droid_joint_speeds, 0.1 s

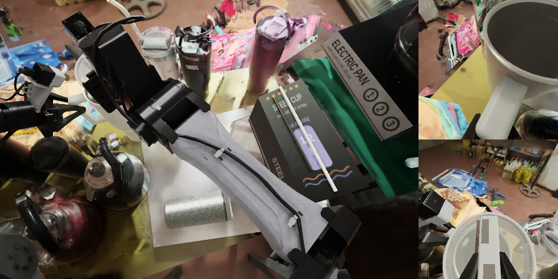R joints 37 123 127 -28 1 -1, 506 145 319, 73 53 -43, 59 -81 0, 24. L joints 18 129 125 -66 49 63, 513 262 204, 44 -65 -62, -82 -57 1, 23. Camera 179 -19 680, 38 -4 -92, -16 -99 -2

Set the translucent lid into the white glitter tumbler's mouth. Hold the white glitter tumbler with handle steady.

[0.01, -0.03, -0.13, 0.12, 0.01, 0.00, 1.00, 0.00, 0.00, 0.00, 0.00, 0.00, 0.00, 0.83]
